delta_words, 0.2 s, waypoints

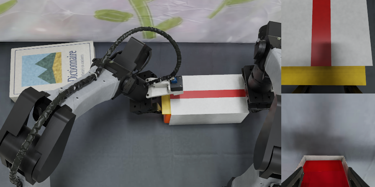R 299 881 359, 8 100 -1, 4 -1 -100, 75. L 47 894 351, 56 83 1, 1 0 -100, 53. Camera 954, 0 92 39, 100 0 0

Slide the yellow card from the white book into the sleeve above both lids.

R right 0 tipaway 0 open 1 L right 19 up 2 near 2 tipnear 1 open 1
